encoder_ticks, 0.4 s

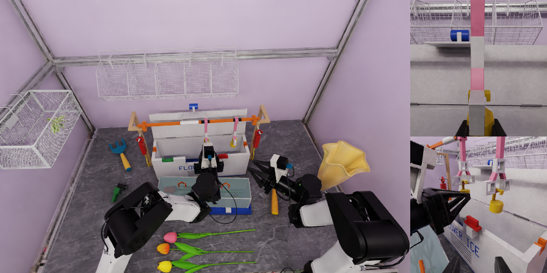R joints 0 95 21 82 -52 6, 344 -177 187, 62 78 9, 78 -62 0, 35. L joints -51 123 65 72 -52 12, 425 -16 202, 99 3 14, 3 -100 0, 21. Camera -62 11 809, 67 -3 -74, -5 -100 -1
2048,3128,2285,2984,1460,2119,35,1463,3445,2787,2872,1451,2180,21

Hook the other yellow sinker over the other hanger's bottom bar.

2048,3128,2285,2984,1460,2119,36,1461,3449,2791,2877,1444,2183,33
